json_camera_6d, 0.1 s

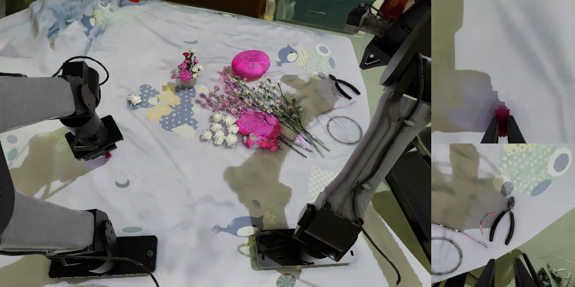R 395 -214 660, -14 29 95, 64 -70 30, 23. L -270 16 620, -13 37 92, 84 -45 30, 11. Camera 562, 2 -52 -85
{"right": {"position": [0.395, -0.214, 0.660], "rotation": [-0.753, -0.652, 0.087, 0.643, -0.703, 0.305], "gripper": 0.023}, "left": {"position": [-0.270, 0.016, 0.620], "rotation": [-0.527, -0.813, 0.248, 0.839, -0.453, 0.301], "gripper": 0.011}}

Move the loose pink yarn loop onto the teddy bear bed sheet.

{"right": {"position": [0.395, -0.214, 0.660], "rotation": [-0.754, -0.651, 0.088, 0.643, -0.702, 0.306], "gripper": 0.022}, "left": {"position": [-0.270, 0.016, 0.620], "rotation": [-0.527, -0.813, 0.247, 0.839, -0.453, 0.301], "gripper": 0.026}}
